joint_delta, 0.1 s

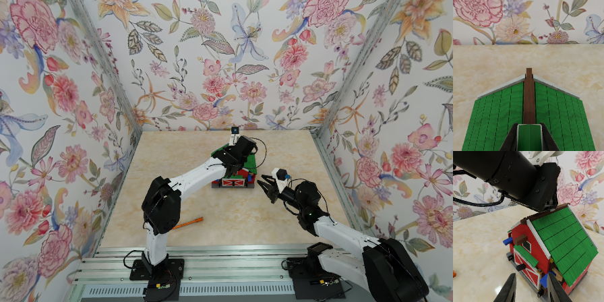R joints 20 63 17 40 -29 -3, 284 -111 201, 64 76 -7, 76 -64 0, 29. L joints -46 112 97 -29 -36 -30, 436 -1 218, 84 -1 -55, -1 -100 1, 18. Camera -130 47 872, 65 -2 -76, -1 -100 1

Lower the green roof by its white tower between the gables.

R500500500500500500501 L500492521484497499482
